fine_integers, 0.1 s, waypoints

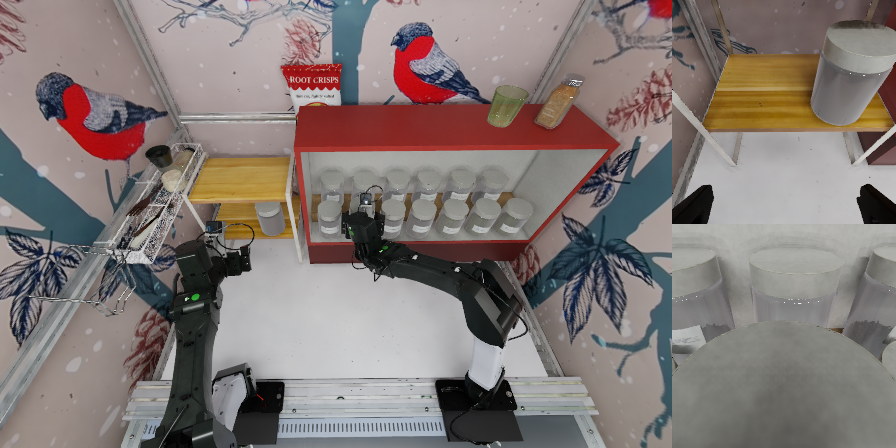R 459 -19 241, 96 -3 -26, -3 -100 0, 80. L 320 354 257, 90 0 -44, 0 -100 1, 91. Camera -123 66 883, 65 0 -76, -1 -100 0
45943,-1873,24051,24832,-410,18957,8009,31980,35445,25735,26673,104,16559,9122

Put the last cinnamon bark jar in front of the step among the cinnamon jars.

48483,-2160,22400,24658,-356,18953,7365,31963,35528,25761,26657,146,16656,9178
